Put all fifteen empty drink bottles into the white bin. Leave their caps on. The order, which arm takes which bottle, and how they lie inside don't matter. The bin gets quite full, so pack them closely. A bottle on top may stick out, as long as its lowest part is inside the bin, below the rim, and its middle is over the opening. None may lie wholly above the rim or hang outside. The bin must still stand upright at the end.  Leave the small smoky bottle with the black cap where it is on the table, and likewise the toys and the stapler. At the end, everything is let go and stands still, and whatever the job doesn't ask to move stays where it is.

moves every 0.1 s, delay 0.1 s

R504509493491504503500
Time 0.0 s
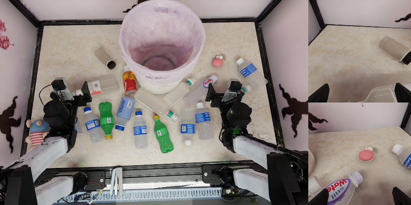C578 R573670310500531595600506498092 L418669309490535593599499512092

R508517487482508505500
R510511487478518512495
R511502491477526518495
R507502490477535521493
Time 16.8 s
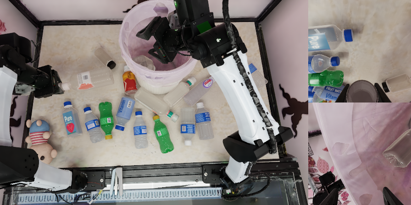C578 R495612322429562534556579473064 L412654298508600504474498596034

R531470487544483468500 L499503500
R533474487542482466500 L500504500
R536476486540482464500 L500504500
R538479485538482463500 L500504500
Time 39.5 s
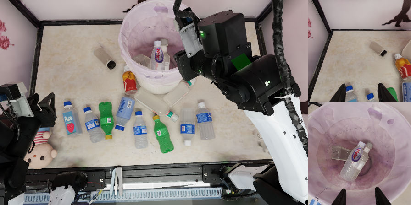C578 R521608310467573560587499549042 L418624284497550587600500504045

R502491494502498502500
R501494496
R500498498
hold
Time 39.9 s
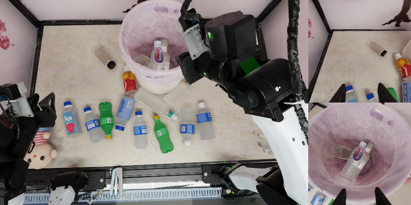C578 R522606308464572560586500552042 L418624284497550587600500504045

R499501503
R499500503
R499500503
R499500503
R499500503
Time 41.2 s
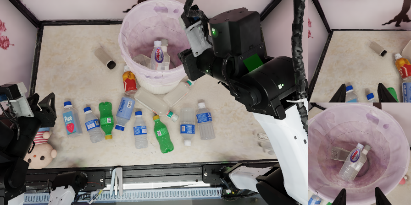C578 R526604313468570564586494550042 L418624284497550587600500504045

R566486548511510482500
R570493544508510480500
R567512539500507479506
R564527535494506479506
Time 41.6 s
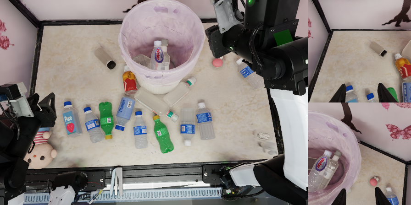C578 R548600329487566574589475537044 L418624284497550587600500504045

R559547529486503480506
R554560523481501481500
R551567515477499483500
R549569510476498485500
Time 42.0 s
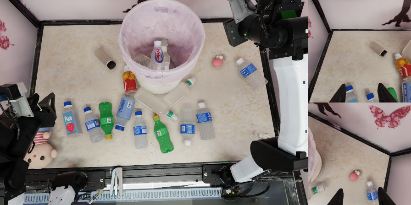C578 R564614339501575566587466537050 L418624284497550587600500504045

R548569504475497487500
R548569499475497489500
R548570493474496491506
R548570489473496492506
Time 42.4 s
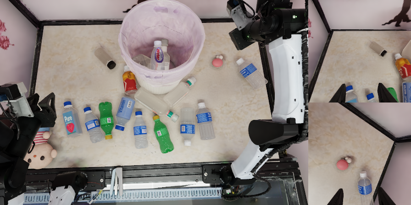C578 R582639344511589544582467546053 L418624284497550587600500504045

R546569485473496494505
R544568482473496496500
R535554483479499498500
R527541486485501499500
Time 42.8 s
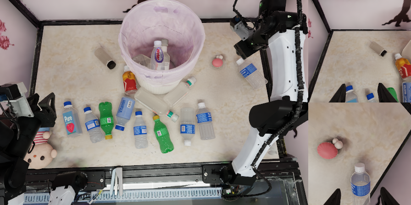C578 R598661342515596523581475553057 L418624284497550587600500504045

R513521489491501499500
R505509491494500499500
R499506492494499500500
R498506492494499500500
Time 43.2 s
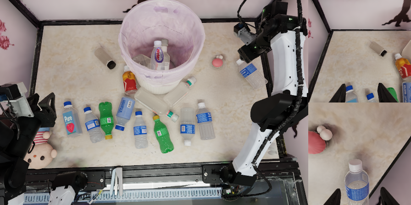C578 R602664341515597519582477552057 L418624284497550587600500504045

R498506492494499500500
R498507491494499500500
R498507492495499500500
R498504494496499500500
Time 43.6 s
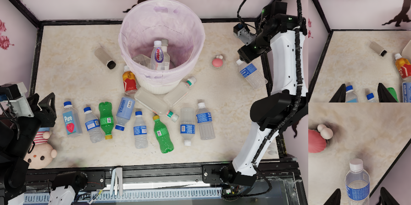C578 R602665340515597517582478553057 L418624284497550587600500504045

R498502496
R499502498
hold
hold
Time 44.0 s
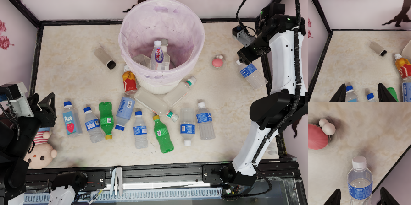C578 R602666339515598514582480554057 L418624284497550587600500504045

R499499501
R499499501
R500499501
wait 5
R503504511505500499500
R505510521509499498500
R507527522508498498500
R509537520507498499500
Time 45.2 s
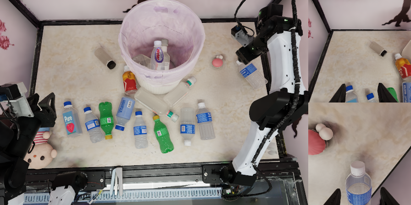C578 R602669341516597517581478554057 L418624284497550587600500504045

R509538512504499499500
R508535507502500500500
R506527501499501500500
R505523495496501501500
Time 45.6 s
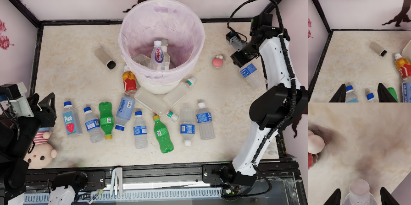C578 R603680344516597518580476556057 L418624284497550587600500504045

R504517494496501501500
R504512494497501501500
R503509495497501501487
R503508495498501501487
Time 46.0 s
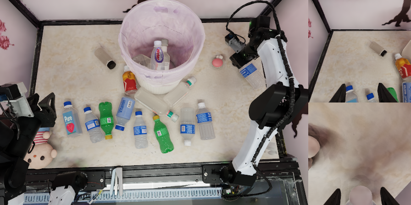C578 R603683343516597517580477556052 L418624284497550587600500504045

R503508496498501501493
R503508496
R503506496
R501505497
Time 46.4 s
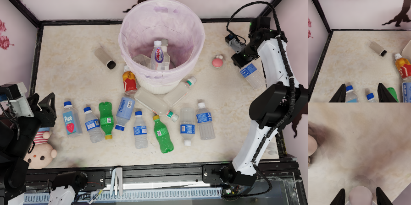C578 R604684343516597516580478555045 L418624284497550587600500504045

R500504498499500500460
R499502500500500500460
R499501500500500500471
R499501500500500500472
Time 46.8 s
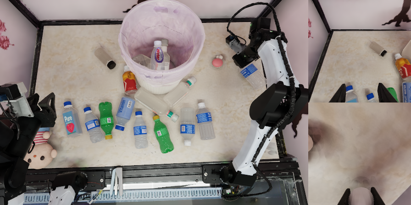C578 R604685342516598515581478555030 L418624284497550587600500504045

R499501500500500500472
R498501496498500500490
R498500492496500501490
R497493487494500501490
R497486482492500502490
R497464483494500501490
R498443489499500500490
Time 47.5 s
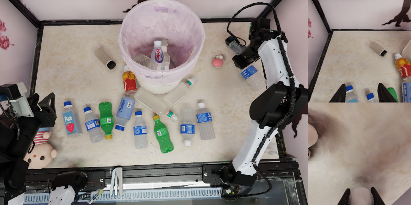C578 R604683339515598509581482556030 L418624284497550587600500504045

R498425491507500498490
R497417487512500497490
R496423481512500498490
R496429483512500498490
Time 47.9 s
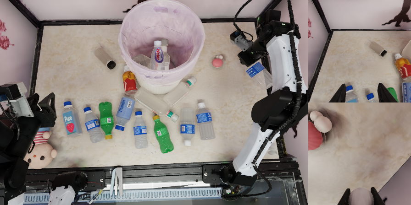C578 R603667336516598515581479555030 L418624284497550587600500504045

R497451489509500498490
R498472493505500499490
R498484496
R499484498
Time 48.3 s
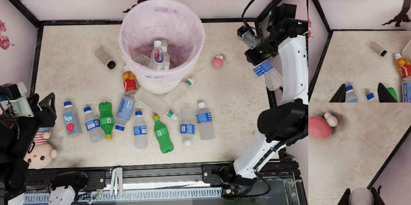C578 R603659334516597520580475554030 L418624284497550587600500504045

R498482499503500499490
R499482499503500499490
R499482499504500499490
R499483500504500499490
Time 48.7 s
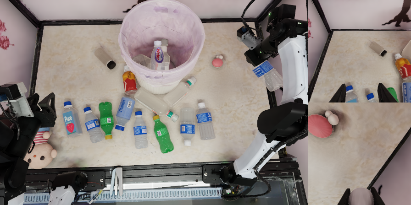C578 R603659333516597519580476554030 L418624284497550587600500504045

R499485501504500499490
R499491501
R499497501
hold
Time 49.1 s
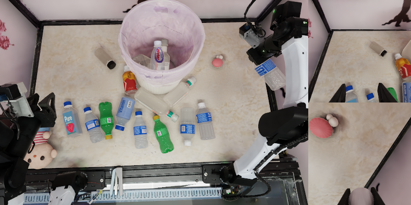C578 R603654333517596523580473554030 L418624284497550587600500504045

hold
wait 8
R495491514508501501490 L497513498491498497500
R488481528515502501490 L495526495482496495500
R473460542525501502490 L491538498470493493500
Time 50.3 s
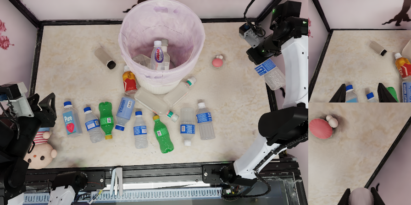C578 R602653335517595526581471552030 L418626285497554584600499504045

R460443551533499503490 L487547499461490491500
R451430548536497505490 L485549499457489491505
R448420544537496506490 L484549496455488491505
R448414538537495508490 L485548490455488492506
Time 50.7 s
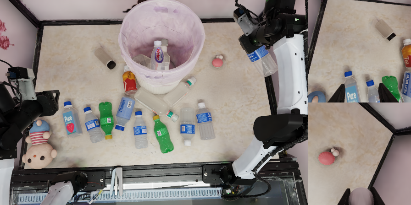C578 R589641346515586548580461546030 L414638289498580561599494512048

R448414533536495509490 L486543487456489493500
R447415525534494511490 L486544483455489493500
R446414519533493512490 L487545479454489493500
R446411512533492513490 L488543478455490494505
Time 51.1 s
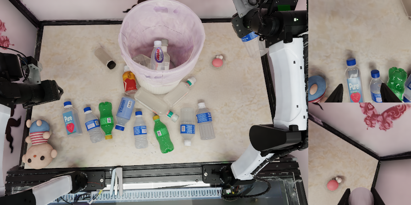C578 R570615354504565575581453536030 L409653293501598518596494526053

R446408506533492514490 L489540477457491494505
R446406499533491516490 L491532485468494495500
R446404494533491517490 L492526492478496497500
R446406487531489519490 L496513490486497498500
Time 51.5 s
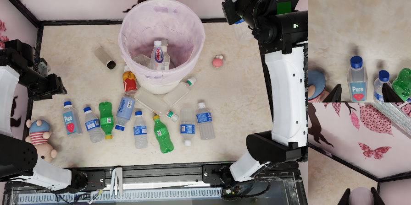C578 R555595354492546588583454531030 L405665295505599491595498532057

R445407483530488520490 L498504488490498499500
R440420478525486522490 L500500485492498499500
R435432476521485523490 L500500484492498499500
R430464480511484521490 L500501484492498499500
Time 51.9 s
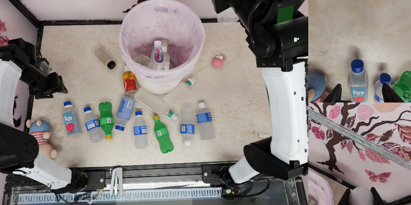C578 R536574348475522594587462532030 L405666296506599488594498533057

R429491486503485518490 L500502484492498499500
R445512495498488510490 L500502486493498499500
R461526503495492503490 L500502490494499499500
R479521509497496501490 L500503493496500500500
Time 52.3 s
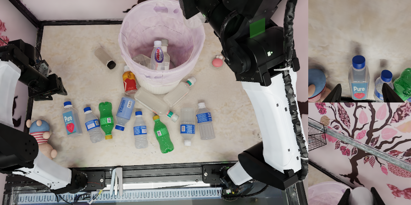C578 R514571340458517589585474545030 L405666293507598484594499535057

R489517512 L500502496
R493515513
R494514513
R494512512
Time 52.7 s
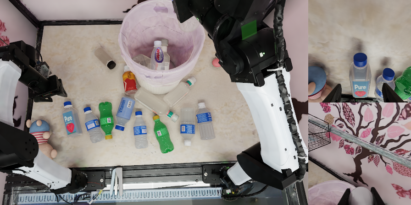C578 R513572340458518589585475546030 L404666292507598481594500534057

R494511512
R494510511
R496506508
R498500503
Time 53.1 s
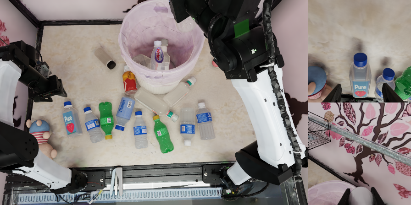C578 R511576343457519588585475547030 L404666292507598481594500534057

R500495500
R500494499
R501496498
R501497498
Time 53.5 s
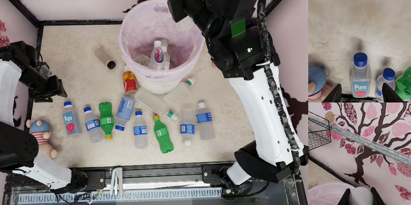C578 R511576343456518588585475547030 L404667292507598481594500534057

R501497498
R501498499
R502498499
R501498499
R501498498
R498508501497501500490
R496517503494502501490
R492536507490502499490
R488555512486503497490
R486571515483503495490 L499504505503500500500
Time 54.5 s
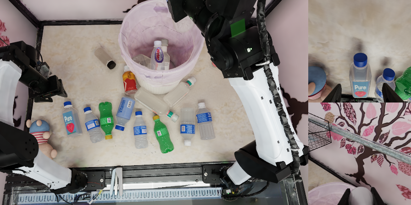C578 R510579344457520588585478547030 L404667292507598481594500534057

R487579517482504493490 L498509510505500501500
R492578515482505492490 L498518510506500501500
R496573512483505492490 L498523510507500501500
R499569510485506492490 L499529505505500501500
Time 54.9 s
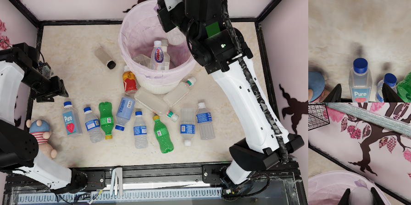C578 R507597348460535585585481549030 L404671292506598483594500534057

R500570509485506492490 L500530503506500501500
R502571508485507492490 L501526501505500501500
R503572508485507491490 L501523499504500500500
R505571506485507491490 L501515501503500500500
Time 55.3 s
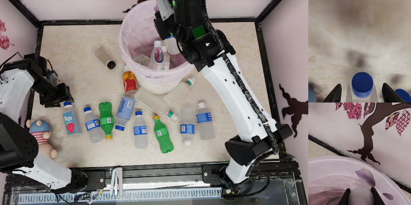C578 R507614351466547581587482547030 L405682289507598481594500535057

R506569505486506491490 L501510500
R506562502488505492490 L502505499501500500500
R506555501489504493490 L502503496500499499500
R505542500491503494490 L502499498
